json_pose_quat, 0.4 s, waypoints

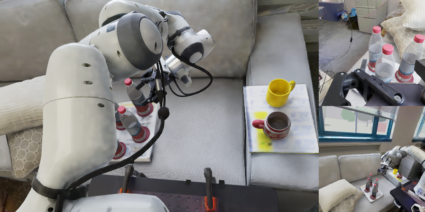R 509 166 280, -49 80 -34, 86 50 -8, 84. Camera 0 -212 1069, 48 30 -82, 15 -95 -26
{"arm": {"position": [0.509, 0.166, 0.280], "rotation": [0.512, -0.430, -0.698, -0.258], "gripper": 0.084}}

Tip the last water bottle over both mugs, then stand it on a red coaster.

{"done": true}
